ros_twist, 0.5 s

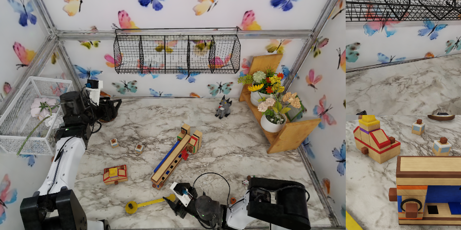R 168 69 72, 58 77 -27, 80 -59 5, 65. L 435 289 305, 86 -42 -28, -38 -91 19, 53. Camera -120 62 867, 65 0 -76, -1 -100 0

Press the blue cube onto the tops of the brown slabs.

right_twist: {linear: {x: 0.044, y: 0.054, z: -0.027}, angular: {x: 0.00, y: 0.00, z: 0.00}}
right_gripper: {position: 0.065}
left_twist: {linear: {x: 0.000, y: 0.000, z: 0.000}, angular: {x: 0.00, y: 0.00, z: 0.00}}
left_gripper: {position: 0.054}
